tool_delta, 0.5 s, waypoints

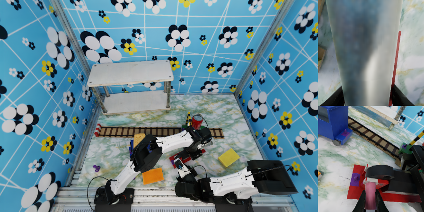R 110 824 258, -29 44 85, 84 -31 45, 15. L 189 856 338, 15 99 7, 45 0 -89, 68. Camera 894, -1 77 64, 100 1 0

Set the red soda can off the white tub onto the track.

R502499506501500500493 L500498500500500500488
